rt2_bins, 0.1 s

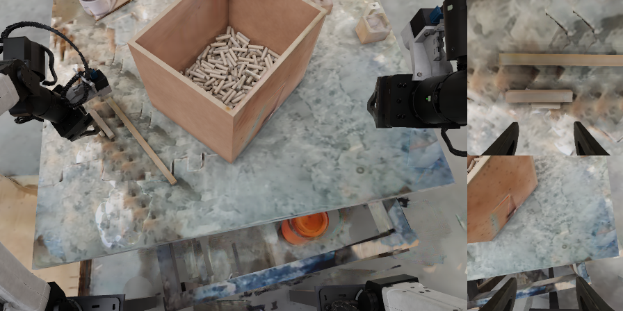R 292 -271 314, 46 1 -89, 0 -100 -2, 60. L 413 295 59, 19 -26 -95, -79 -62 1, 56. Camera 45 -10 741, 37 -4 -93, -4 -100 2

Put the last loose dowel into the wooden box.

0 128 128 128 128 128 128 92 128 128 126 128 128 128 104
